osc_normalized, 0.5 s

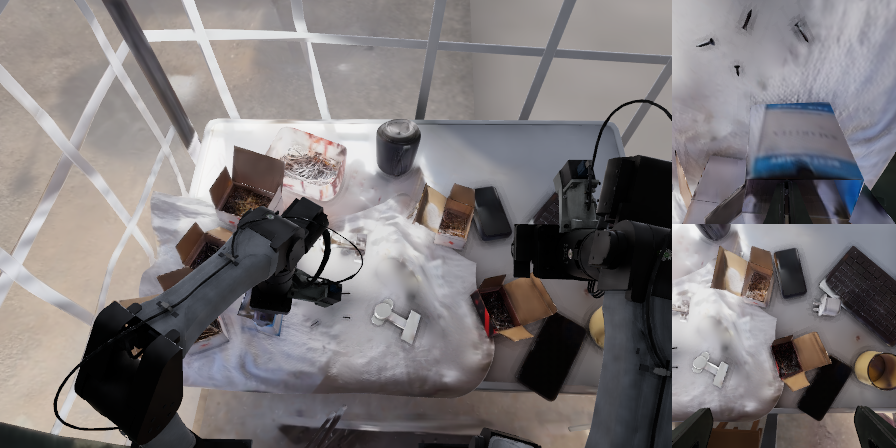R 272 -301 303, 45 -2 -89, -2 -100 1, 92. L 269 116 95, 0 18 -98, -100 8 2, 4. Camera -6 -19 903, 47 2 -88, 2 -100 -2

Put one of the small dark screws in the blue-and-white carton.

[0.000, 0.000, 0.000, 0.000, 0.000, 0.000, -1.00, 0.000, 0.003, -0.090, 0.000, 0.000, 0.000, 1.00]
